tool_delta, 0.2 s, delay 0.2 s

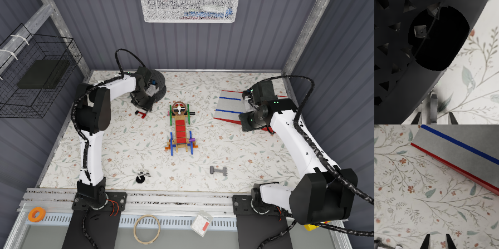R 223 663 452, -9 91 41, 97 0 22, 16. L -206 799 640, 8 98 18, 89 1 -45, 27. Camera 818, -1 83 56, 100 1 0

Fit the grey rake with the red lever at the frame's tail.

R500500500500500500499 L501499504500501500501
